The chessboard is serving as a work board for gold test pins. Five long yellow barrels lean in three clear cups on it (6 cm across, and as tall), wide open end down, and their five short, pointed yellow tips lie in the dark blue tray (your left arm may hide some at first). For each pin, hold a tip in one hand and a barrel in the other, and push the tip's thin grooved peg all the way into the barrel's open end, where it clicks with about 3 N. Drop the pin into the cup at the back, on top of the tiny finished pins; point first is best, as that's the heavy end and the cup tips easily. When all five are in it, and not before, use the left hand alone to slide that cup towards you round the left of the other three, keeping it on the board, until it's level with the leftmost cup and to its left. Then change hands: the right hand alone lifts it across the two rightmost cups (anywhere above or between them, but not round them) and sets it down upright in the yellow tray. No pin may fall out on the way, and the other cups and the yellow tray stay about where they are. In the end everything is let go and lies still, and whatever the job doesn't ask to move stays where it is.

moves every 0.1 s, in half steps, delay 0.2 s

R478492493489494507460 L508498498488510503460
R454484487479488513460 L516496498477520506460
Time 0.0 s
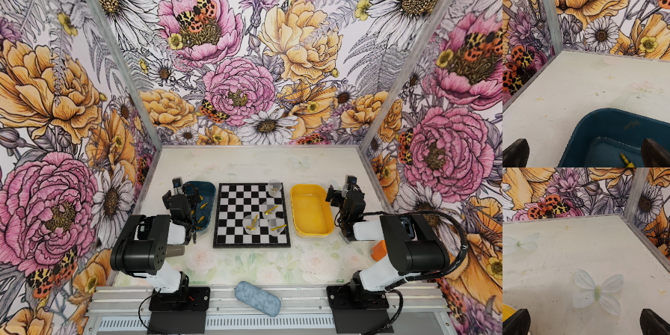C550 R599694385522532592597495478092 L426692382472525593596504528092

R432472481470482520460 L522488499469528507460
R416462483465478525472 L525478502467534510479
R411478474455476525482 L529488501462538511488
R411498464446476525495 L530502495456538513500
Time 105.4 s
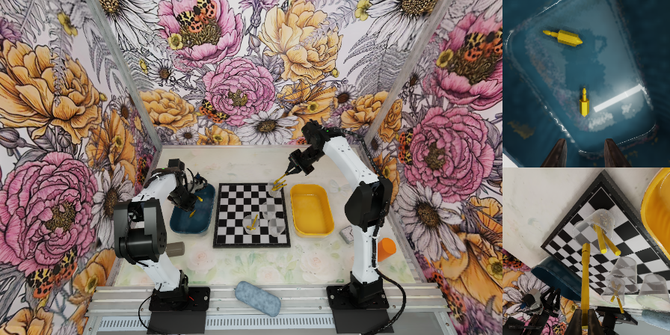C550 R535675388447585503560540430006 L435703365507599510586499449032

hold
R500512500
R498526500
R494538501
R491538504
R489532507507500502494
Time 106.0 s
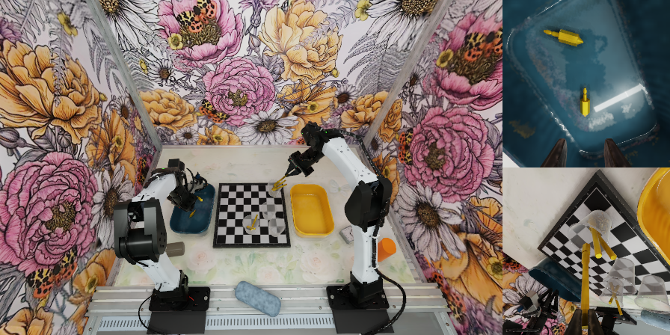C550 R536680387447585500560537429006 L435703365507599510586499449032

R490530509507500502494
R494512510509500502494
R497494511509502502494
R498488509509502502515
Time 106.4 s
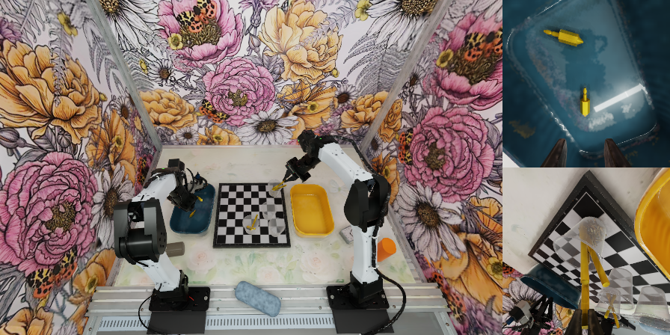C550 R534687387447585499561537429006 L435703365507599510586499449032

R501486506507502502515
R501486504506502501512
R502484501
R502486501
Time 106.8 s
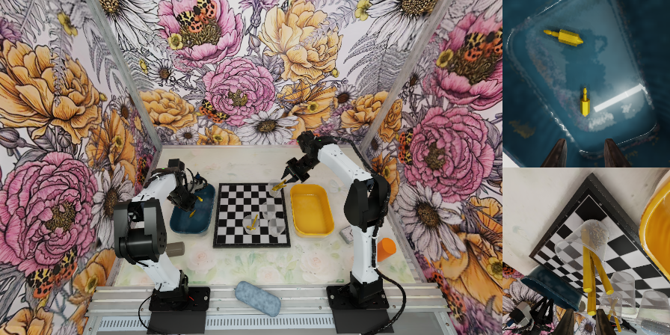C550 R534688388447585501560538430020 L435703365507599510586499449032

R502492501
R510478498
R517462494
R503462468507496494500
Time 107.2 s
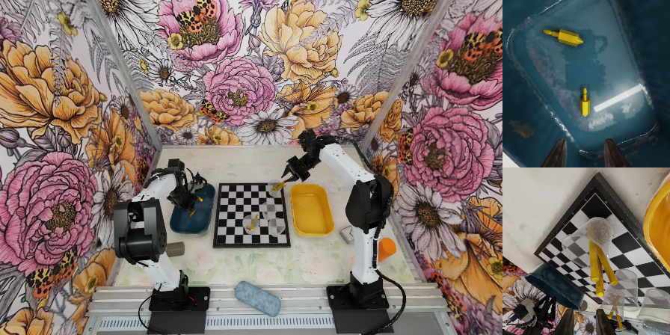C550 R534685388446584503559540431020 L435703365507599510586499449032

R483464446519490491500
R476476436522488489500
R463492433526486488500
R460506446530488487500
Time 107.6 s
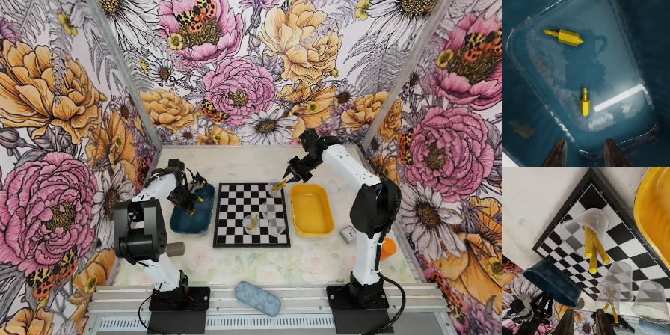C550 R533680379449586505563541435020 L435703365507599510586499449032

R464516451529492485500
R460512454531492484500
R459506456536492485500
R461506456536494485500
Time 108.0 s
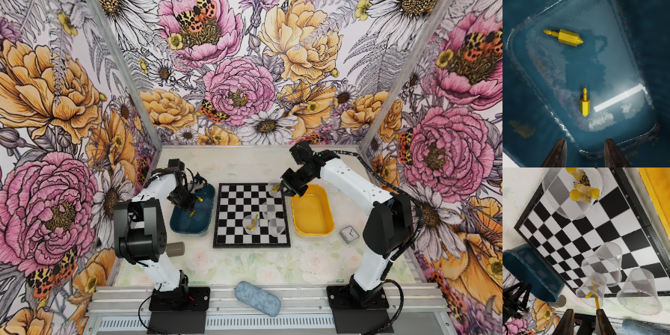C550 R526681366455589511572543446020 L435703365507599510586499449032

R461506456536494487500
R461506458536496487500
R462508460534496486500
R460512460536496485500
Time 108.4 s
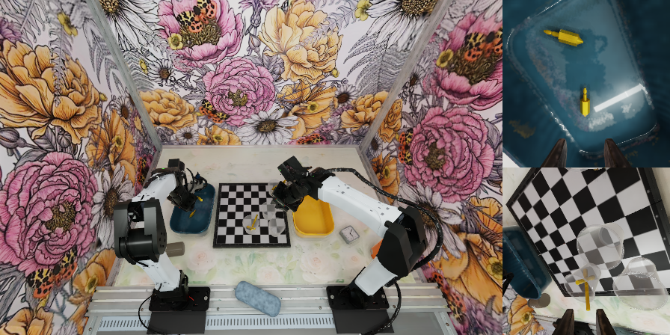C550 R519682353459589520579545459020 L435703365507599510586499449032

R458518463536496485500
R463522468534498488500
R474514488527502491500
R479514499525504494500
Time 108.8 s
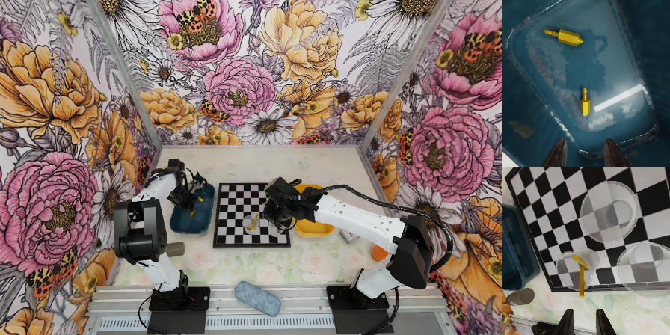C550 R512685342464589529586544473020 L435703365507599510586499449032

R481514505523504494500
R479518499521502495500
R479516499519502495500
R483516504517502496500
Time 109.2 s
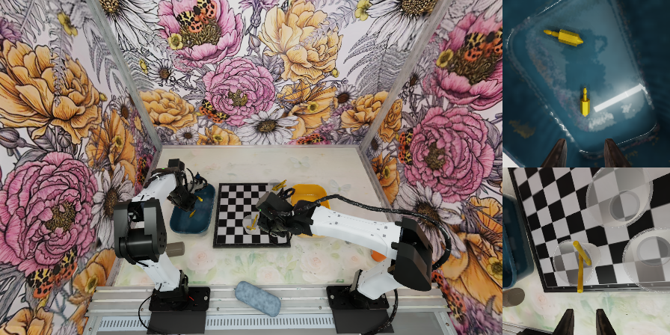C550 R509688338466587536588543478020 L435703365507599510586499449032

R485516508515504494500
R487518507513504495500
R489522505511504493500
R489526505511502493500
